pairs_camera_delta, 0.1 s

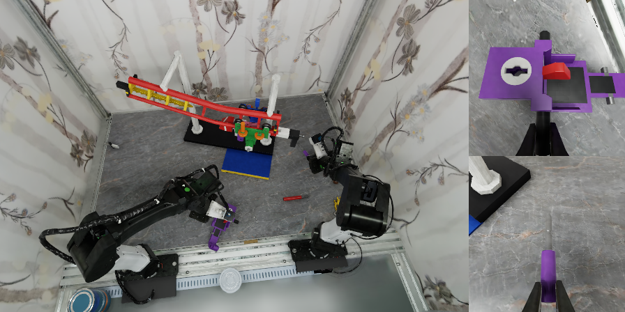R 321 6 1028, -29 -22 93, 91 -37 20, 14. L -82 201 897, 27 42 87, -38 87 -30, 14. Camera 961, -2 -51 -86

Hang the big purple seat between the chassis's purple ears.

R: position x=+0 y=+0 z=+0 rotation rx=-0.1 ry=+0.0 rz=-0.1 grip=-13 | L: position x=+4 y=-10 z=-13 rotation rx=+1.0 ry=+1.5 rz=-1.0 grip=-14
